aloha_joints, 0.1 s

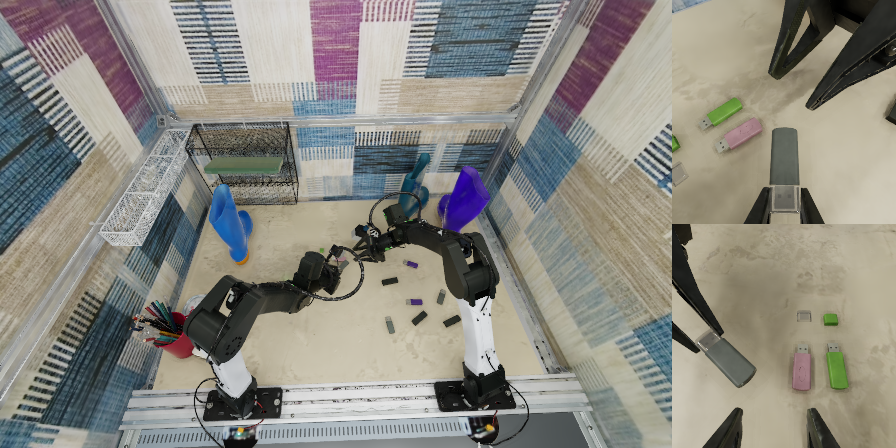R joints 18 128 92 -29 -52 -59, 425 -25 73, -1 83 -55, 100 0 -2, 40. L joints -34 100 42 24 6 5, 363 45 69, 62 -54 -57, -66 -75 0, 17. Camera -120 53 896, 64 -1 -77, -3 -100 -1
[-0.588, 1.747, 0.734, 0.415, 0.104, 0.083, 0.18, 0.315, 2.226, 1.602, -0.498, -0.913, -1.024, 0.43]

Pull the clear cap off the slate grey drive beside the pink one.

[-0.432, 1.815, 0.850, 0.284, 0.498, 0.387, 0.02, 0.315, 2.226, 1.602, -0.498, -0.913, -1.024, 0.43]
